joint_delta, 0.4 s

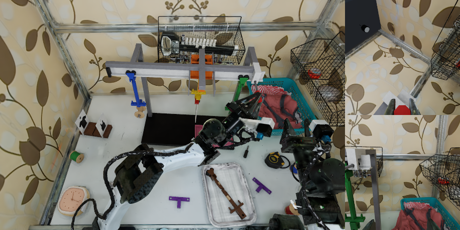R joints -4 24 30 5 0 0, 259 -325 367, 98 -6 18, -7 -100 0, 54. L joints -59 122 92 60 -5 69, 329 -213 408, 52 -69 50, -5 -61 -79, 14. Camera -115 49 881, 62 2 -78, 0 -100 -2

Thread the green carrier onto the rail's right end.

R500500500500500500501 L515523536487510492486
